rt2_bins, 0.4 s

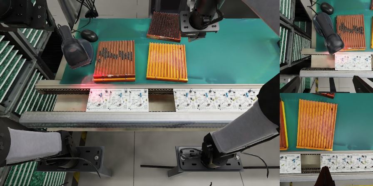R 339 -168 227, 34 -4 -94, 0 -100 5, 0. L 269 276 320, 49 1 -87, 1 -100 0, 92. Camera -81 1 569, 52 0 -85, 0 -100 0

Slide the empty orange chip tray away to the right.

0 145 153 105 124 136 124 255 128 128 128 128 128 128 0
